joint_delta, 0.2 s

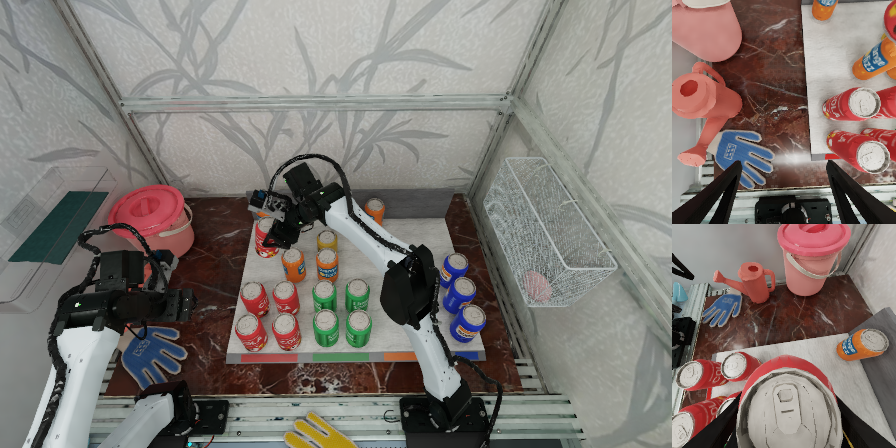R joints 39 128 127 -51 -31 -31, 384 115 231, 9 74 -67, 99 -15 -4, 66. L joints 7 50 55 -67 4 8, 203 315 205, 48 -3 -87, -4 -100 1, 83. Camera -130 -57 877, 64 0 -77, -1 -100 -1

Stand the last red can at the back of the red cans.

R516522559500454474484 L512494514493472458501
